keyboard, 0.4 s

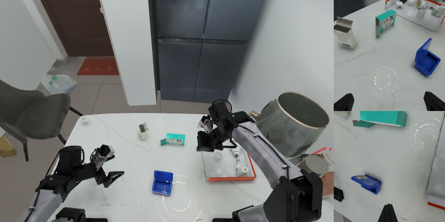R 130 666 350, -42 90 8, 91 42 6, 0. L -216 701 295, 72 53 45, 58 -11 -81, 92. Camera 846, -1 77 64, 100 1 0

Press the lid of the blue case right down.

R> a66 f53 s10 k12 q4 j3 L> d67 f82 s19 i3 e29 l2
